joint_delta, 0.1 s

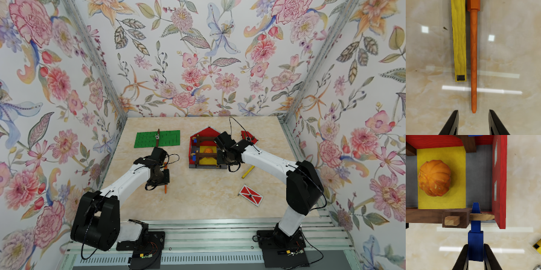R joints 38 101 78 -45 11 39, 343 -75 115, 41 8 -91, -3 -99 -11, 15. L joints -16 78 47 -47 0 -23, 248 237 65, 20 -6 -98, 12 -99 8, 30. Camera -130 47 872, 65 -2 -76, -1 -100 1

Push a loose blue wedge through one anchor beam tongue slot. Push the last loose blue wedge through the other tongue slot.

R495510516486498494485 L500500500500500500501
